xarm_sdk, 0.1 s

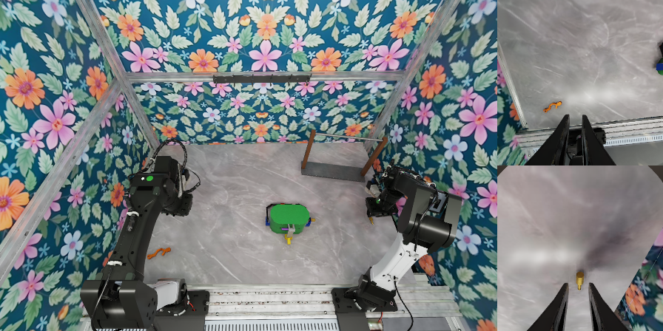R 302 -445 32, 0 0 -100, 1 -100 0, 29. L 251 294 206, 25 -4 -97, -16 -99 0, 18. Camera -114 71 888, 63 0 -78, -2 -100 -1
right.set_servo_cartesian([301.6, -444.8, 32.1, 179.7, 0.0, 0.4])
right.set_gripper_position(261)
left.set_servo_cartesian([251.0, 294.4, 205.8, -180.0, -14.7, -9.5])
left.set_gripper_position(162)

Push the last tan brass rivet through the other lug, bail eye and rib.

right.set_servo_cartesian([303.1, -446.0, 21.4, 179.7, 0.0, 0.0])
right.set_gripper_position(264)
left.set_servo_cartesian([250.9, 294.4, 205.7, -180.0, -14.7, -9.5])
left.set_gripper_position(163)
